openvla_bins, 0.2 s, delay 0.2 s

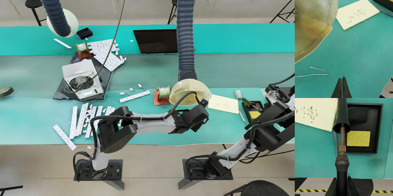R 570 80 788, 0 33 95, 100 -3 1, 15. L 242 99 820, 51 -5 86, 71 58 -39, 0. Camera 842, -1 -56 -83

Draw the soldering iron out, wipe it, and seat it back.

127 127 132 129 128 128 0 111 126 125 123 122 134 0
